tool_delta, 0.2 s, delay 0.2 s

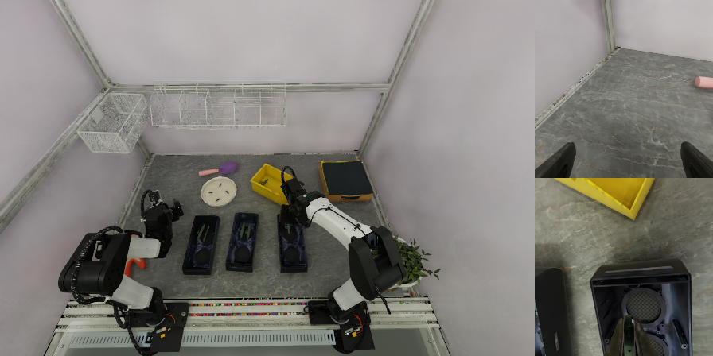R 79 787 423, -17 95 27, 98 20 -8, 10. L -434 781 493, -39 31 87, 92 3 40, 92. Camera 877, -1 78 63, 100 1 0

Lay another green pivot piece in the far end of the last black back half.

R493509557502505497494 L500500500500500500500
